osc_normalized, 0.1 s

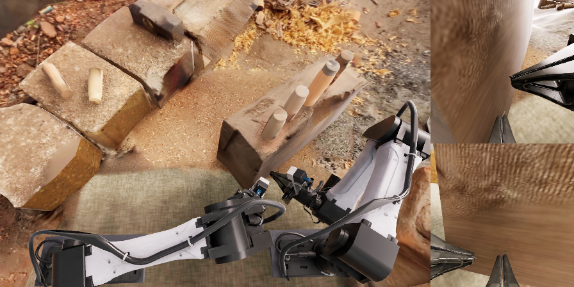R 226 -209 51, 65 74 -20, 75 -66 -2, 0. L 201 -162 35, 79 -54 -30, -56 -83 -1, 0. Camera 53 -4 784, 37 -2 -93, -3 -100 1

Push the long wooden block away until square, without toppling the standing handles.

[0.001, 0.002, 0.000, 0.000, 0.000, 0.000, 1.00, 0.000, 0.000, 0.000, 0.000, 0.000, 0.000, 1.00]
